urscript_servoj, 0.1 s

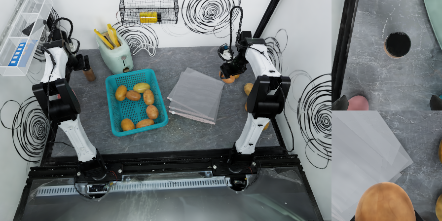R joints -7 110 99 -68 -10 -25, 414 -316 154, 23 13 -96, 36 -93 -4, 55. L joints 13 117 109 -57 0 2, 479 423 168, 41 9 -91, 20 -98 0, 91. Camera -198 27 901, 49 -3 -87, -5 -100 1
servoj([-0.1243, 1.9153, 1.7307, -1.1781, -0.1679, -0.4429]) # right
rq_move(102) # right
servoj([0.2344, 2.0407, 1.9046, -0.9998, 0.0071, 0.0336]) # left
rq_move(0) # left

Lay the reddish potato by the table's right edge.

servoj([-0.2004, 1.9629, 1.6993, -1.0950, -0.1510, -0.4800]) # right
rq_move(205) # right
